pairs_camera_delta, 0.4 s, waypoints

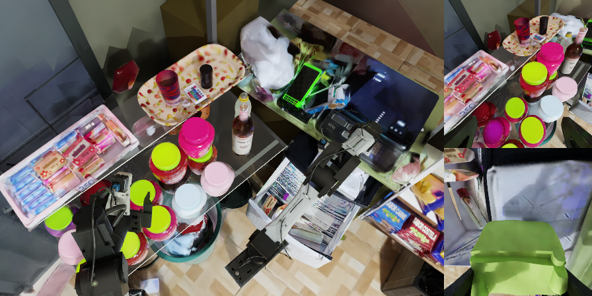R 443 76 1272, -3 48 88, 61 -69 40, 77. L -225 111 818, 5 -55 83, 99 16 4, 92. Camera 1231, 0 -45 -89

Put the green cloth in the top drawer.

R: position x=+2 y=-9 z=-19 rotation rx=+1.0 ry=+1.0 rz=-0.1 grip=-4 | L: grip=+1
